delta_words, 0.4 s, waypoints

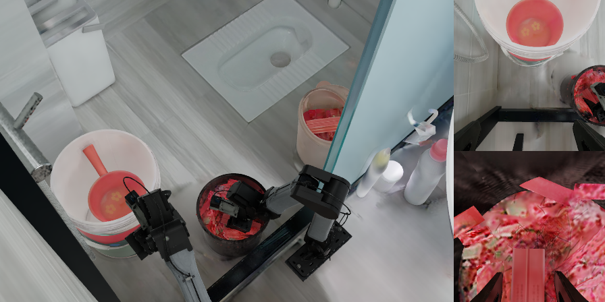R 14 1710 655, -46 87 14, 25 -2 97, 51. L -191 1367 493, -33 87 36, 75 0 67, 92. Camera 1874, 0 89 47, 100 0 0

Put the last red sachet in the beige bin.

R right 1 down 7 near 2 tipnear 1 cw 1 tipright 1 open 1 L right 0 tipaway 0
